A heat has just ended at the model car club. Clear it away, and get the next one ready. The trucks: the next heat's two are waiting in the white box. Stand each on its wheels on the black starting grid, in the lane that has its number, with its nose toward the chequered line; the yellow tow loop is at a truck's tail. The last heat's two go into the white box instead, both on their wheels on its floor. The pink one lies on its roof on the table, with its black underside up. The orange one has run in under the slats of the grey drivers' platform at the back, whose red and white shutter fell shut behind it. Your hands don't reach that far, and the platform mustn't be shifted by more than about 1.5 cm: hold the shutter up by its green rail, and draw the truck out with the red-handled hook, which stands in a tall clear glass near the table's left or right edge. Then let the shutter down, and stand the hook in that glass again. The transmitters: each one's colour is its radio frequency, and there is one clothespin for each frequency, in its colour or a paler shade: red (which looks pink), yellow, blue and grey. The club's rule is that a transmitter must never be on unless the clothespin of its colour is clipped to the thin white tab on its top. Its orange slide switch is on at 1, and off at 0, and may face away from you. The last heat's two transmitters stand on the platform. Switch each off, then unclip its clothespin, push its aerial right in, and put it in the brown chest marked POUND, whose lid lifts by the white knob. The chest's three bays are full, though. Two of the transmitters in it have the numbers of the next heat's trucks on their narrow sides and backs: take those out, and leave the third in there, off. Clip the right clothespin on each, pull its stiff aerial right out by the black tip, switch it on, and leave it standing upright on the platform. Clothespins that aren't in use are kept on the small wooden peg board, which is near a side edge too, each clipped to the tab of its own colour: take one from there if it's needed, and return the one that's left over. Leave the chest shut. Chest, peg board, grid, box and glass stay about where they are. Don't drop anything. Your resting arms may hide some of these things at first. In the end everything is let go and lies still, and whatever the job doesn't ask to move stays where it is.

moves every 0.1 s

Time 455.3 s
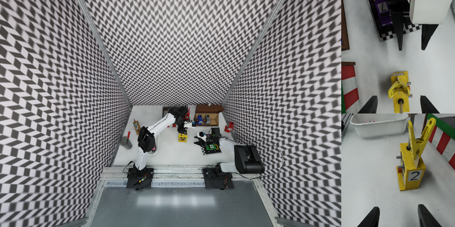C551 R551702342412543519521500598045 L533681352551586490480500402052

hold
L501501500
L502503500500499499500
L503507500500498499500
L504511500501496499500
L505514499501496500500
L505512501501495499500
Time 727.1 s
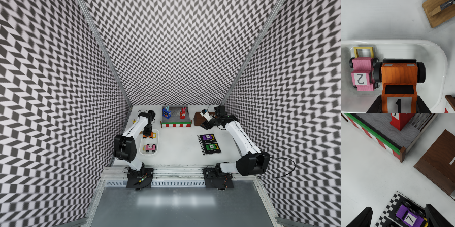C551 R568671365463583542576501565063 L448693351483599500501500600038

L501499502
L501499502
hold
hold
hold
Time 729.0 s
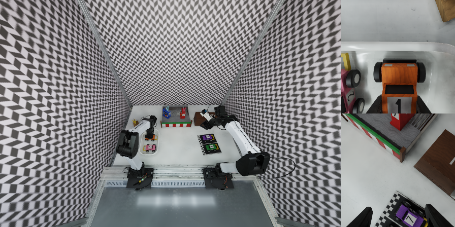C551 R568671365463583542576501565063 L449711354483599502501498600038

L499515497
L498513497
L498512496
L498512495
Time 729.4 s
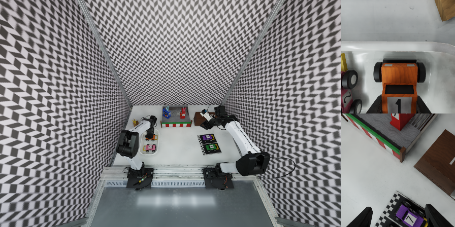C551 R568671365463583542576501565063 L449712355483599503501497600038

L498512495
L498511495498501501527
L499506498499501501527
L500506498499501500525
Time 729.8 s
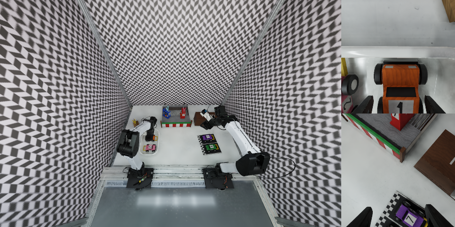C551 R568671365463583542576501565063 L448715353482598502501499600063

L500502499
hold
hold
hold
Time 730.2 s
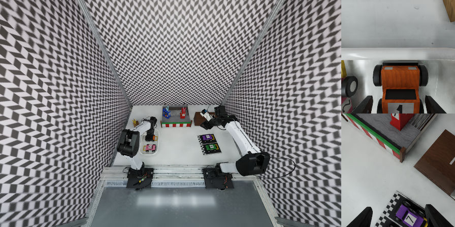C551 R568671365463583542576501565063 L448715353482598501502499600064

L501485499
L501470499
L501455499
L501443501
L500440498
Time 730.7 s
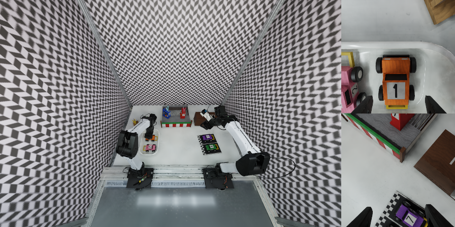C551 R568671365463583542576501565063 L448704355482598503502497600064

L499441493
L499459489
L499475488497499500500
L499488488497499500500
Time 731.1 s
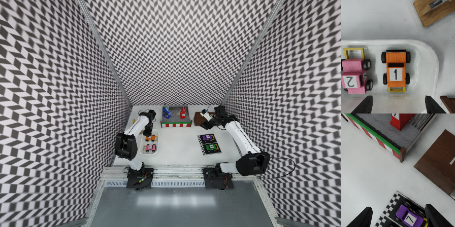C551 R568671365463583542576501565063 L448694355482598502502498600064

L500491492
L501491496
L501491497
L501491499
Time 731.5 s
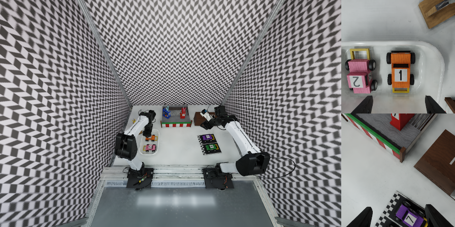C551 R568671365463583542576501565063 L448694353481598500502500600064

L502492500
L502495501
hold
hold
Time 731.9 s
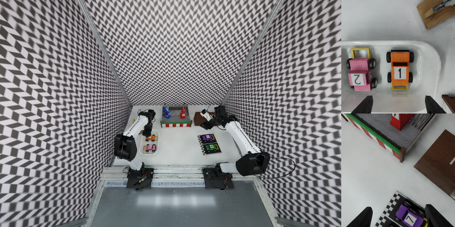C551 R568671365463583542576501565063 L448692353482598501501499600064

hold
hold
hold
hold
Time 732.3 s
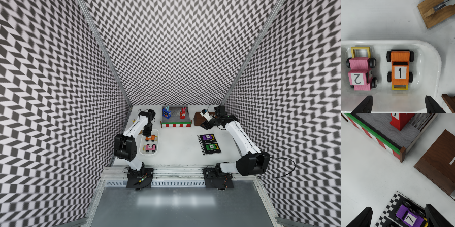C551 R568671365463583542576501565063 L448692353482598501501499600064

hold
hold
hold
hold
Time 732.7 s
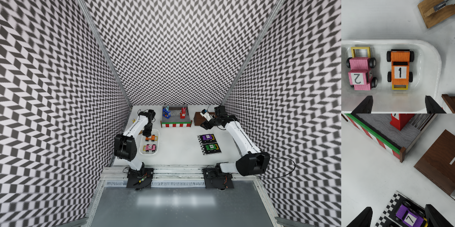C551 R568671365463583542576501565063 L448692353482598501501499600064

hold
hold
hold
hold
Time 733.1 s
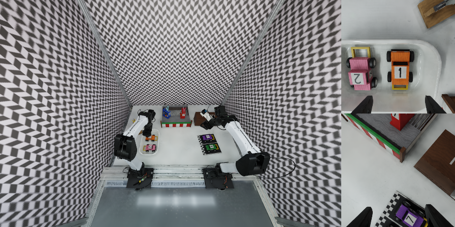C551 R568671365463583542576501565063 L448692353482598501501499600064

done
